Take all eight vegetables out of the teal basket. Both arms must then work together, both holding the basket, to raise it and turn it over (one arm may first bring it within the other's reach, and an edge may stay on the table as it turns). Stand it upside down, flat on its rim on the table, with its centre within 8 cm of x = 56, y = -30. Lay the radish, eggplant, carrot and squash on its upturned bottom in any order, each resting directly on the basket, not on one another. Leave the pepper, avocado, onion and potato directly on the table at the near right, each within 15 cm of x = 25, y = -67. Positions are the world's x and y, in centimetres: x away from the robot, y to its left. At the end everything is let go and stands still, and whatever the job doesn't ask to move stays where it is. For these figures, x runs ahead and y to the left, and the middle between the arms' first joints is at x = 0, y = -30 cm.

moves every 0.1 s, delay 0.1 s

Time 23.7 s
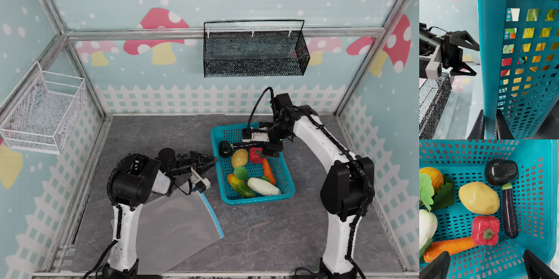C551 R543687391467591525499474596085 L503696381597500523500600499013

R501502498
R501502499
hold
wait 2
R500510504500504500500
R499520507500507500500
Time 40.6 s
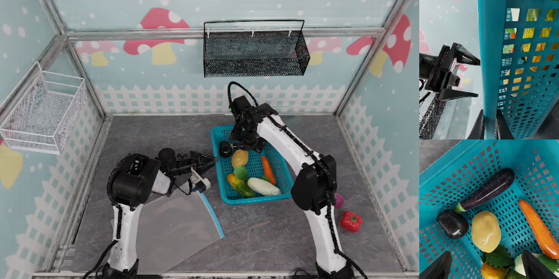C551 R531689395504594534589512457081 L503696381597500523500600499013

R499496499
R497507500499497497500
R495518501498494494500
R494530502496490491500
R493542503495488488500
R494553503495489488500
R496554502496492490500
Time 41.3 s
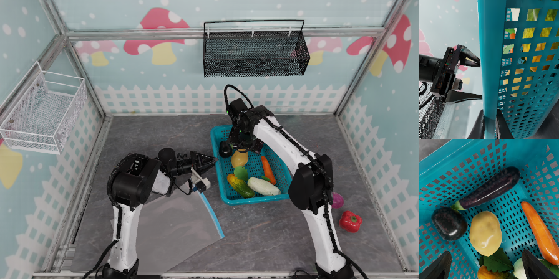C551 R529696395507594532593505465081 L503696381597500523500600499013

R498541502497495493500
R498533505499497496500
R498530505500498497500
R499532502499498497500
R500527501499498497500
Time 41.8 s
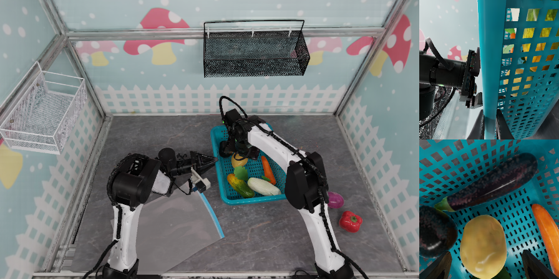C551 R529706395510595531595501468081 L503696381597500523500600499013

R499523502
R499522502
R500522501
R500523500498499497500
R501520500498499497500
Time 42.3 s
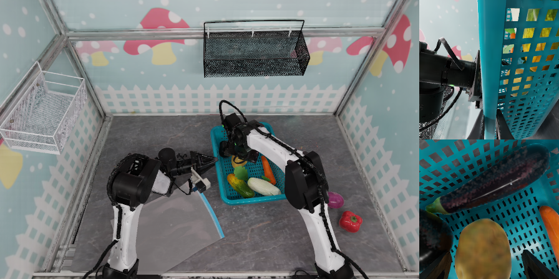C551 R528710395509594532595502468081 L503696381597500523500600499013

R501521500498499497500
R501523499498499497500
R501523498497499497495
R500521498497499497495
R499518499497499498490
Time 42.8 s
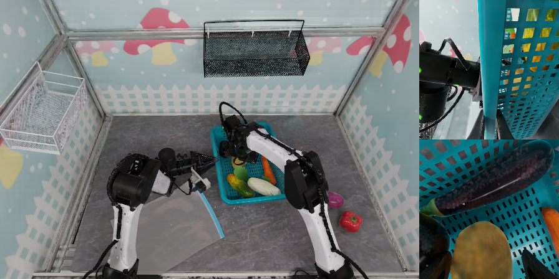C551 R529712396510594532595501468078 L503696381597500523500600499013

R500517498497499498490
R500517498497499498490
R501517497497499497490
R501515496497499497490
R501511496497499498490
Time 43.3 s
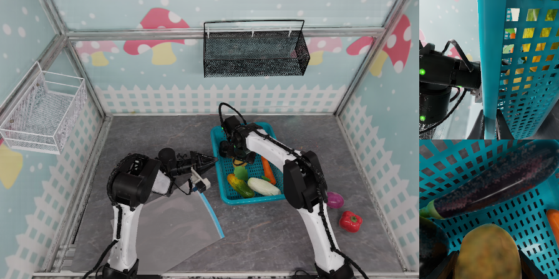C551 R528713396510594533595501468064 L503696381597500523500600499013

R501511496497499498490
R501510497497499498490
R501510496497499498495
R501510496497499499495
R501510496497500499495
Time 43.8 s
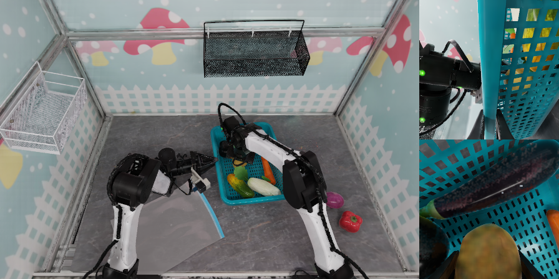C551 R528713396511594533595500469062 L503696381597500523500600499013

R502510496497500499505
R502510496
R502509496
R501510496
R501510496
R502510496
R501489496
R501469496497499499500
R501447496498493500500
R502426496501487501500
R506415492503483502500
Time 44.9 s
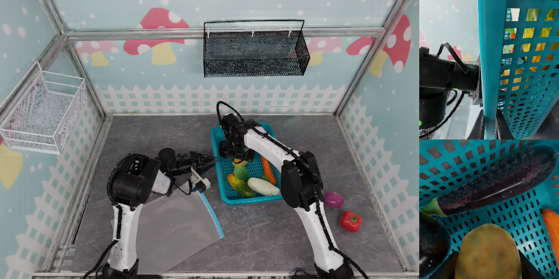C551 R528708396512595529596496474062 L503696381597500523500600499013

R506429492504487502500
R510425487505485503500
R518430482507485504500
R524433477508484505500
R530443471509485506500
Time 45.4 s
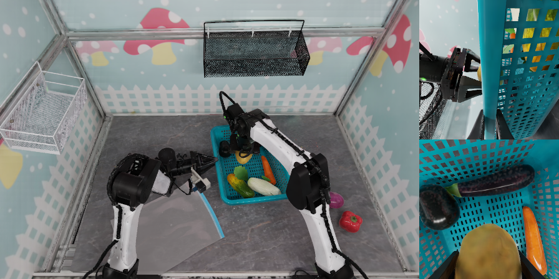C551 R532694389508596527600493494062 L503696381597500523500600499013

R528453474511485507500
R526463476511486507500
R524467478512486508500
R523467480512486508500
R523466480513486508500
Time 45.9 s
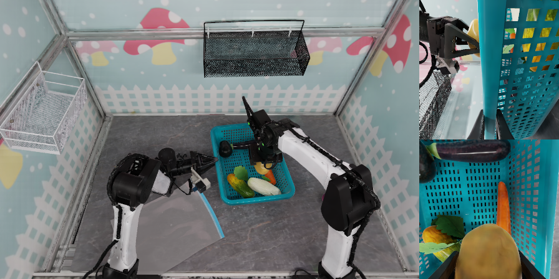C551 R546691374503596528599494510062 L503696381597500523500600499013

R522466480513485508500
R522468478512485507500
R523470477512486507500
R523472476511487506500
R523474474510492506500
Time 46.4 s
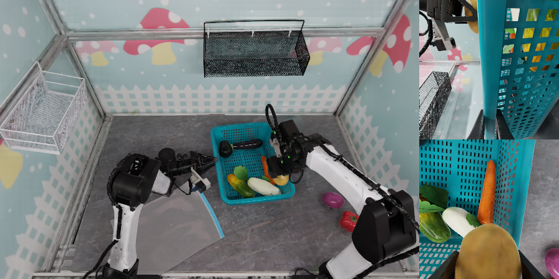C551 R559688362495595531597497524062 L503696381597500523500600499013

R523474474509497505500
R524476473508501505500
R526478471506504505500
R527481468505505504500
R527483466504505504500
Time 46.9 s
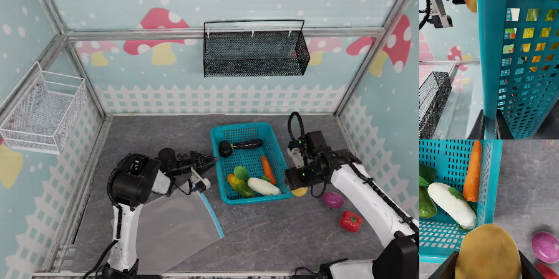C551 R571685351495594533598498522062 L503696381597500523500600499013

R526484465504505503500
R527485464504505503500
R526488464503505503500
R526492464503505503500
R522502467502505503500
